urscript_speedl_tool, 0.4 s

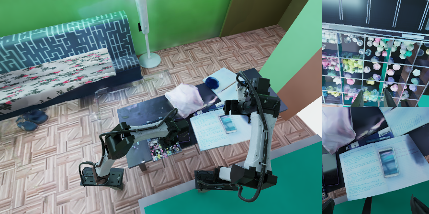R 341 683 410, 0 88 47, 100 0 -1, 92. L 29 950 325, -2 100 -1, 90 2 44, 23. Camera 993, -1 85 52, 100 1 0

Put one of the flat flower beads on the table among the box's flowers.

speedl(in_tool([0.000, 0.000, 0.000, 0.00, 0.00, 0.00]), a=5) # right
rq_move(0) # right
speedl(in_tool([0.001, 0.022, -0.054, -0.16, -0.01, 0.00]), a=5) # left
rq_move(190) # left
